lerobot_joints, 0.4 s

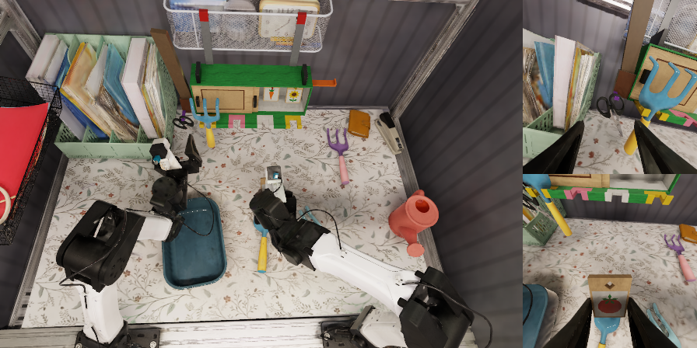R joints 45 87 53 -8 33 26, 344 -77 159, 81 8 -58, 9 -100 0, 43. L joints -22 118 47 80 -23 -11, 496 172 177, 99 2 12, -1 -96 27, 69. Camera 12 -1 908, 46 -7 -89, -4 -100 5
{"right_j1.pos": 45.5, "right_j2.pos": 87.4, "right_j3.pos": 53.3, "right_j4.pos": -8.4, "right_j5.pos": 32.7, "right_j6.pos": 25.9, "right_grip.pos": 46, "left_j1.pos": -22.0, "left_j2.pos": 118.4, "left_j3.pos": 47.3, "left_j4.pos": 79.5, "left_j5.pos": -22.7, "left_j6.pos": -11.2, "left_grip.pos": 74}

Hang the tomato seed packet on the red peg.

{"right_j1.pos": 37.0, "right_j2.pos": 90.4, "right_j3.pos": 50.8, "right_j4.pos": 22.2, "right_j5.pos": 26.7, "right_j6.pos": 8.4, "right_grip.pos": 0, "left_j1.pos": -22.1, "left_j2.pos": 118.5, "left_j3.pos": 47.4, "left_j4.pos": 79.0, "left_j5.pos": -22.8, "left_j6.pos": -11.2, "left_grip.pos": 74}
